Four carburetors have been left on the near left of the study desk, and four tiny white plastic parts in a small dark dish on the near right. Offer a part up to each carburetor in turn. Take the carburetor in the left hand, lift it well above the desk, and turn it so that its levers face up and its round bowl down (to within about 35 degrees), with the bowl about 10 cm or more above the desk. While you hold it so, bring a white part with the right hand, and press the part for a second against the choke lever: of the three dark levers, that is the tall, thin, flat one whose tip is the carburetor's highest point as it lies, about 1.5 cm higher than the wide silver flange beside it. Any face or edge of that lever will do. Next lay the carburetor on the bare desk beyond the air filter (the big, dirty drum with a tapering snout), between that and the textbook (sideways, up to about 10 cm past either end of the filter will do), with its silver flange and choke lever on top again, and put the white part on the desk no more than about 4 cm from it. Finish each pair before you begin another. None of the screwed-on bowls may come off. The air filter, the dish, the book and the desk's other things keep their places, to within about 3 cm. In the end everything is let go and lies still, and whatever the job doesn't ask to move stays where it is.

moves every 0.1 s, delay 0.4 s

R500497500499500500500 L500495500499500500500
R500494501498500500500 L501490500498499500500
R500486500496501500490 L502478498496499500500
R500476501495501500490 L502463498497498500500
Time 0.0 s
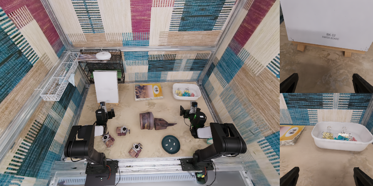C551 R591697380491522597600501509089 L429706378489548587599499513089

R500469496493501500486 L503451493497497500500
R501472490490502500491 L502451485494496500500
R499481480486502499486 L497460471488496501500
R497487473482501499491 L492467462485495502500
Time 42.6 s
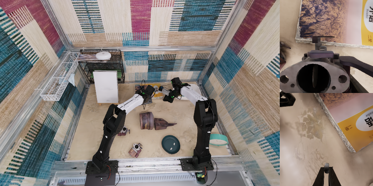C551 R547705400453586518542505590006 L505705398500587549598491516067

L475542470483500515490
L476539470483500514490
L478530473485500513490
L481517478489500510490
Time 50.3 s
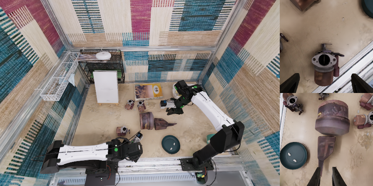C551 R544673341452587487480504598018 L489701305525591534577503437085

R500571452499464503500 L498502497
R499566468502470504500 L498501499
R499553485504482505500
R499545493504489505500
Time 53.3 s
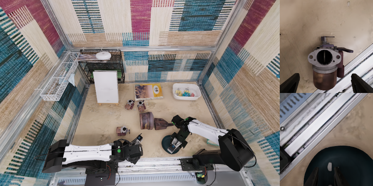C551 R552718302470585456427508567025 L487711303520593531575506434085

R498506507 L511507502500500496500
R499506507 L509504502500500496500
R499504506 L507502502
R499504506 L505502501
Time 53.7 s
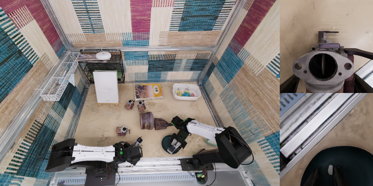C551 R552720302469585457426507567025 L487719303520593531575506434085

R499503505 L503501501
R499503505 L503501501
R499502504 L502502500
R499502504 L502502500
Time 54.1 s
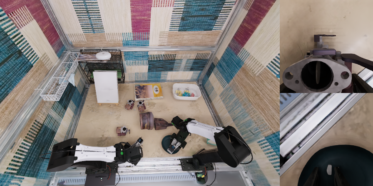C551 R552721303469585458426506567025 L489720303523592531574504433085

R499502504501501500475 L501501500500499500465
R499502503501501500475 L501500500500499500465
R500502503501500499492 L500500500500499500482
R500502503501500499495 L500500500500499500484
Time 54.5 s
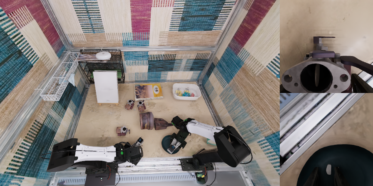C551 R552721303468585458426506567025 L489720304523592531575503433085

R500502503501500499495 L500500500500499500484
R501502503501500499495 L500500500500499500484
R501502503
R501502503
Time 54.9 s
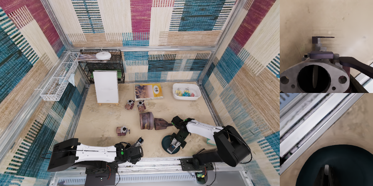C551 R552721303467584457426506567007 L489721303523592531575503433067

R501502503
R501502503
R501502503
R501502503
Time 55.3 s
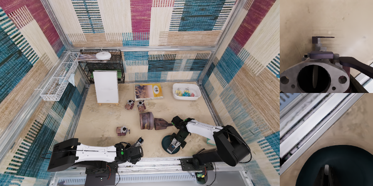C551 R552721303467584457427506568007 L489721303523592531575503434067

R501502503
R501502503
R500497506502501498495 L505489501503502499490
R498493508503503497495 L510478501506504497490
R495482512503507496495 L517456501510506493490
R492472516504511494495 L525435502514508488490
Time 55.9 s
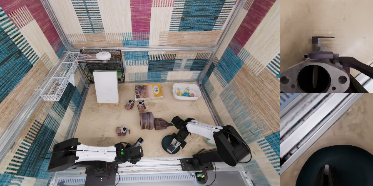C551 R552721303467584457427506568007 L489721303523592531575503434067

R490458516504516494495 L528411504519509482490
R490450511502519492495 L524400504521509480490
R494446504499522492495 L514397506522507480490
R497445499498524492495 L506397508522506479490
R500445495497525493495 L511406518521502476490
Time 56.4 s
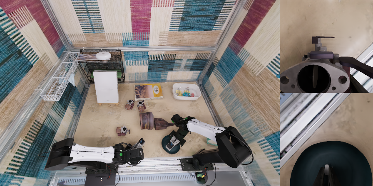C551 R549715309465587464432503574007 L494708301532588534570503428067

R501445493496526493495 L520412527520500473490
R501444493496527494495 L529432535518497474490
R500445494496528495495 L537443540517496473490
R499445495495529497495 L539452543517496473490
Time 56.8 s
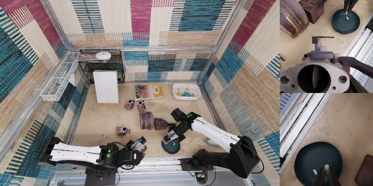C551 R545699312461589475448502586007 L499680300554572543563500422067

R498445497495530498495 L538461544516498474490
R494447501494531499495 L533467544517499476490
R490448504493531500495 L530465545518500476490
R483455512492531501495 L523462545520501476490
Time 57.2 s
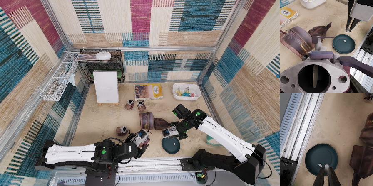C551 R542681313457589483470504595007 L505671311561557555567501425067

R478460517491530501495 L518460546522501475490
R472467522492529502495 L509459545524500476490
R468470525493527502495 L503457543526500477490
R464474527493526503495 L495453540529500479490
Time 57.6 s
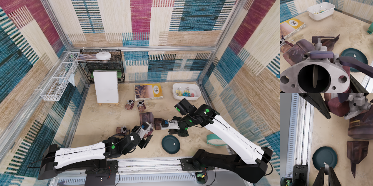C551 R538665315452587490497509600006 L510675325561547563571502429067

R461475528494524504495 L489450539532500480490
R459477528495523505495 L482447534534500482490
R457477528496522505495 L477445530536499483490
R455478528497519506495 L476442521536500485490
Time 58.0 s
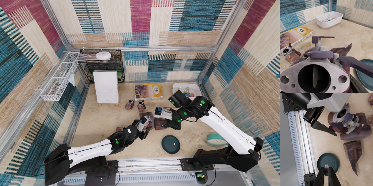C551 R527657324450586494521519596006 L507680340561535571575506434067

R454481529498517506495 L477440515536500487490
R460486524499513505495 L482439507534501488490
R466488520501509504495 L485440503532501489490
R474490515502506503495 L490444499528502491490
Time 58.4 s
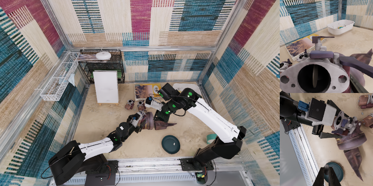C551 R514653333447585497538526589007 L497682351557520580579514440067

R479489511503504503495 L493448497524502491490
R486491507503503502495 L497452496521503492490
R489492504503502501495 L499457495517503493490
R493492502503502501495 L500461495515502493490
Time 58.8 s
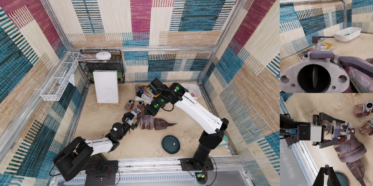C551 R502652341445584500545530584007 L491679354555506583581521445067

R495492501504502501495 L500463495514502493490
R497492500503502501495 L500463496514502493490
R497492500503501502495 L500463496514502493490
R497491500503501502495 L500465496513501494490
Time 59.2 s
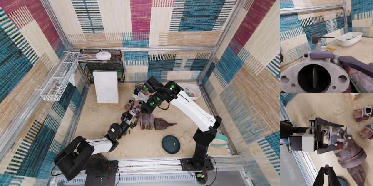C551 R499652343445583500546530583007 L490676354556501583580523445067

R497491501504501502495 L499470497511501494490
R497491501504501502495 L499475498509500495490
R498493501503501502495 L499482499506500496490
R498494502 L499490500503500498490
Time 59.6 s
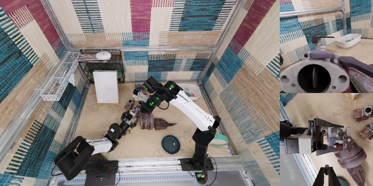C551 R499652343445584500547530583007 L490673354557496582580524445067

R499494502 L500495501
R499495501 L500498501
R500496500
R500497500 L501501502
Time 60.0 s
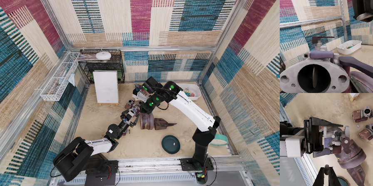C551 R499651343445584502547529583007 L490667353557488581581525447067

R501498499 L501501502
R501498499
R501498499 L501502501
R501498499 L500503501
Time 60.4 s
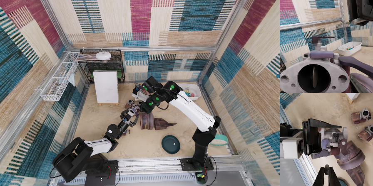C551 R498651343444583503548528583007 L490667353557487581581525447067

R501498499 L500503501
R501499499 L500503501
L501503500
L501502500
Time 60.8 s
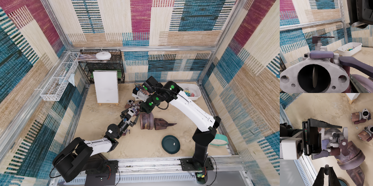C551 R498650343444583504547528583007 L490666353557486581581525447067

hold
R500502500
R500503500
R500502500
R496507500498499498494
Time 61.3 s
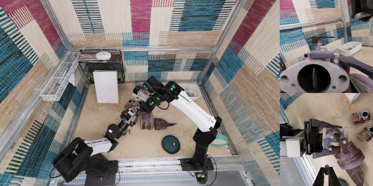C551 R498649343444582504547528583007 L490667353557487581581525447067

R493512501498499497494
R490518501497499496494
R488525500496498494494
R488527501495498494494
R489526502495499494494
R492521502496499495494
R493518501497499496494
R495514500497499497494
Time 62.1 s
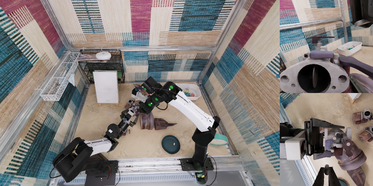C551 R496653342446584502547529584007 L490667353557487581581525447067

R496512500498499497494
R496512500498500497494
R496512500498500497494
R496512501498500497494
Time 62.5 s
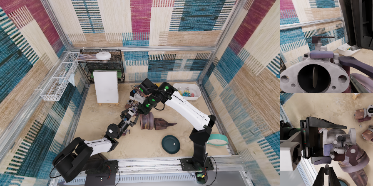C551 R495656343447585500547529583007 L490667353557487581581525447067

R496512502498500497494
R497511502498500497494
R498508501
R499504500 L500498499
R499502499 L500496499
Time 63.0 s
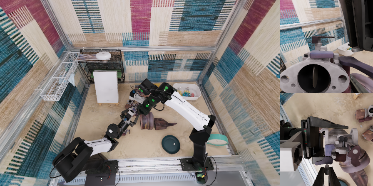C551 R495657342448585499547529583007 L490667353557487581581525447067

R499502499 L499496499
R499502499 L499496499
R500502499 L500496499
R500502499 L500496498
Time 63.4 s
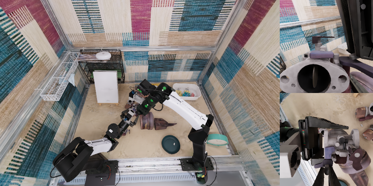C551 R494658343449586499547529583007 L490668353557489581581525447067

L500496498
L500496499
L500496499
L500496499
L500496498
L500497499
L500497499
L500497499
L500497499
R508495497 L500497499
R516488494 L500497498
R534485505502501501494 L506498506498500499490
R551482515504503501494 L510499513495499499490
R568486531509505502494 L520502530489497500490
R575488546515507503494 L529509543481496502490
R573492549519506505494 L539530554470495507490
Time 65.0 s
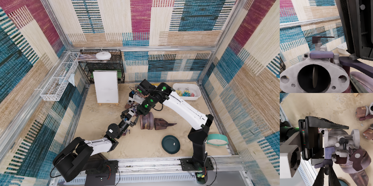C551 R495658342450586498547530583007 L490668353558489580580525446067

R566494550523504506494 L542549559460494512490
R562500550523503504494 L542561557455492515490
R559505550524502503494 L539568551453491517490
R557512550523501502494 L533571541454489518490
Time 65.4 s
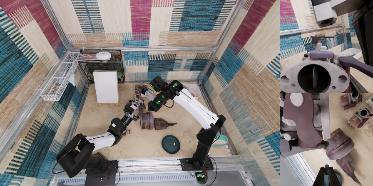C551 R518662354453588505557526578007 L499656363558485580581519445067

R556517548522500500494 L528573533454489520490
R553520547521499500494 L521573525456488522490
R550523546520499499494 L515571518457487523490
R549528543518498499494 L508571510459486524490
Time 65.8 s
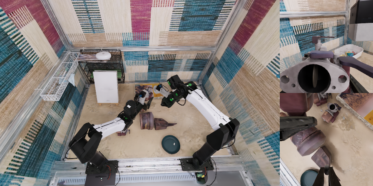C551 R540671368455587518564517575007 L515659382556511582582506443067

R548534542516498498494 L503572503459486525490
R544535536514497498494 L496576497460487527490
R541532530513497498494 L490578492460487529490
R533519523513497499494 L483592489459490531490
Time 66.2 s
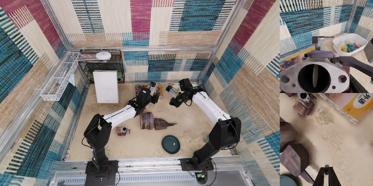C551 R557685379458587527567509574007 L528665393548540578586497448067

R528511520513497499494 L478603487458492531490
R520503516512497499494 L472611482460494530490
R515500512510497499494 L467613476462496527490
R510495509508498499494 L463599473469496523490
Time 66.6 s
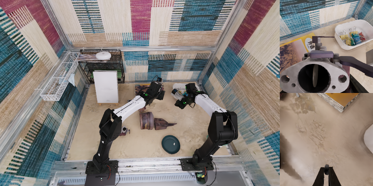C551 R571701385460587530568506573007 L535675399537565567590494456067

R507492508507498500494 L464579476477496519490
R506491506506499500494 L469556480485496515490
R506491505505499500494 L473545481488497513490
R506491504505500500494 L475539482490498512490
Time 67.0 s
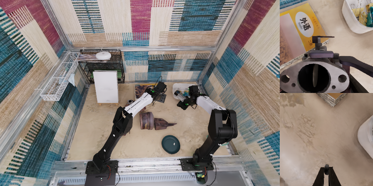C551 R575705388460585534567502574007 L536701399525585546591497458067

R507491504505500500494 L476531483490498512490
R506492503504500500494 L477525485491498512490
R503492502504500500494 L477521485491497512490
R500492501503499500494 L477521485491497512490
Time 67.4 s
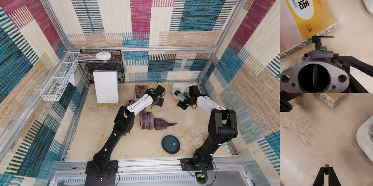C551 R575705388460585535566501575007 L534709398522588542591497459067

R499492501 L476521485491497512490
R500492501 L477521485492498512490
R500494501 L479520486492498511490
R500496501 L481518487493498510490
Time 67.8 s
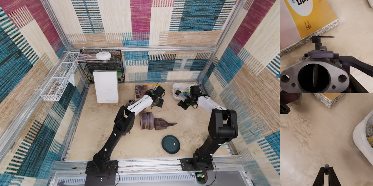C551 R577705389460584537567499575007 L534710398522588542591497459067

L484517488493499508490
L488513490494499506490
L491509492496500504490
L495505495497500502490
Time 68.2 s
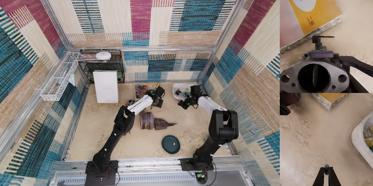C551 R577703389460583538566498575007 L531712397517590540592500460067

L497502497
L499501498
hold
hold
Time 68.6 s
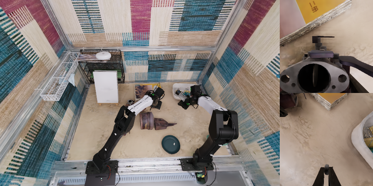C551 R577703389460583538566498575007 L529715395512592536592503461067

hold
hold
hold
hold
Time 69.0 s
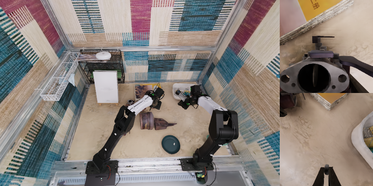C551 R577703389460583538566498575007 L528715394512593536592503461067

hold
L501503500
L501507500
L501510501
L503509502
L504507504
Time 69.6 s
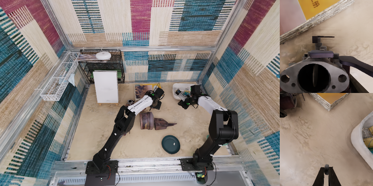C551 R577703389460583538566498575007 L528716394511593535592504461067

L504506504
L504503504
L504502504
L503501503501500499514
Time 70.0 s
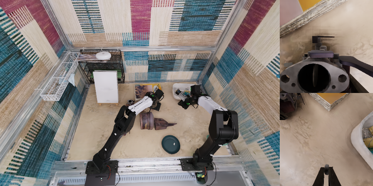C551 R577703389460583538566498575007 L527720393510593534592504461067

L503501502501500499513
L502500502501500499511
hold
L499497497
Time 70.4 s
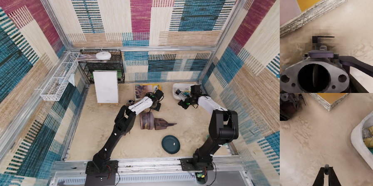C551 R577703389460583538566498575007 L528720394511593535592504461068

L498493496
R491504503499497500494 L497480494500500501500
R481506507498494500494 L497468492501500500500
R461514512495489500494 L496449489503500499500
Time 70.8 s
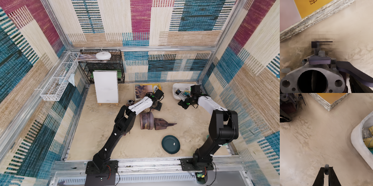C551 R577703389460583538566498575007 L529720395513592537592503461079

R442524513492483500494 L496431486506500498500
R432534509491481499494 L490424482506501498500
R433538505490481499494 L483428478505502499500
R446538501492486499494 L475442472503504501500
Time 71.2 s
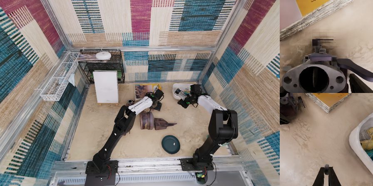C551 R574702392459583537564497577007 L528717394513592536592503461079

R457537501494489499494 L469453469501506503500
R472533499496493499494 L462463466500508503500
R480528501498496500494 L459466465500510503500
R487521502 L453473464500511502507
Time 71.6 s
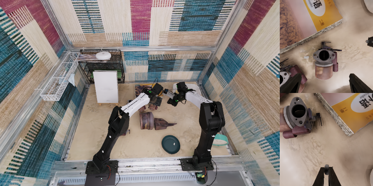C551 R552711397453585522548503588007 L525692391518588545592500462079

R490516503 L452477465500513502507
R492512501 L453488464499517503505
R493511500 L456496465499521505500
R494510498 L456505464498525507500
